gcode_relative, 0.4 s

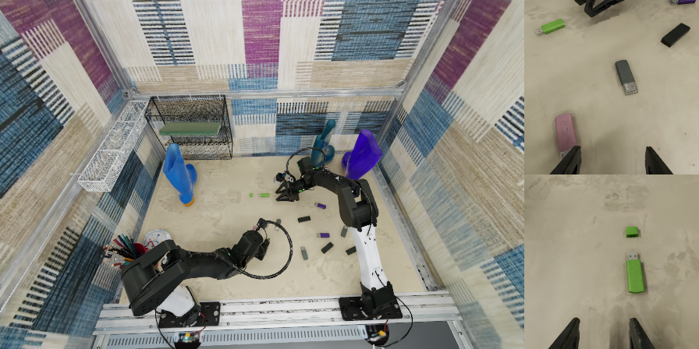R 456 -28 43, -2 81 -58, 100 -2 -7, 39. L 249 53 53, 67 -42 -61, -53 -85 -1, 49. Camera -120 53 896, 64 -1 -77, -3 -100 -1

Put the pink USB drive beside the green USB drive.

T1 G91 G1 X-0.1 Y0.1 Z0.1 A-0.1 B0.1 C0.0 S39.7
T2 G91 G1 X-5.4 Y14.5 Z-17.8 A0.1 B0.0 C7.3 S49.8
